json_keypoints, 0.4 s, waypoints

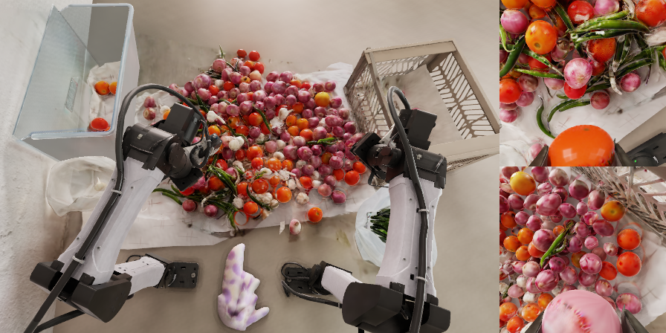R 333 -315 218, 48 -5 -88, -58 -76 -27, 54. L 256 152 210, 14 2 -99, -72 -68 -12, 43. Camera 53 -13 837, 34 0 -94, 4 -100 1
{"right": {"points": [275.8, -308.9, 323.0, 354.8, -286.8, 228.0, 311.8, -343.3, 207.8]}, "left": {"points": [239.4, 149.9, 329.2, 233.4, 131.0, 206.8, 278.9, 173.7, 214.1]}}

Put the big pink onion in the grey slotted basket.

{"right": {"points": [329.3, -375.5, 356.0, 419.9, -372.3, 269.7, 375.4, -424.2, 250.3]}, "left": {"points": [262.7, 239.2, 389.6, 296.9, 212.4, 273.6, 316.0, 270.1, 282.1]}}
